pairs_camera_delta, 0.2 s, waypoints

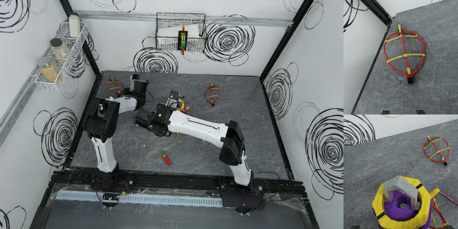R 10 -26 829, 28 -44 86, 93 34 -13, 74. L -259 -132 1047, -57 -34 74, 77 7 63, 24. Camera 930, 1 -55 -84

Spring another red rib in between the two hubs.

R: position x=+4 y=-17 z=+4 rotation rx=+4.5 ry=+4.1 rz=-1.9 grip=+1 | L: position x=-15 y=+6 z=+39 rotation rx=+4.2 ry=+0.3 rz=-6.8 grip=-1
